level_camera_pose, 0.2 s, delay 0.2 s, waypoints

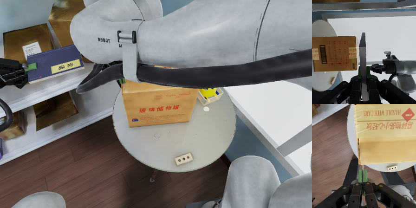R -103 498 421, 0 100 1, 99 0 11, 4. L -419 520 483, 93 0 37, 0 -100 0, 12. Camera 838, 1 84 55, 100 -1 0
R474624355500600501599500511004 L395630371593500537500400500012

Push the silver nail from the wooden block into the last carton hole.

R474626357500600501599500512000 L395630371593500538500400500000
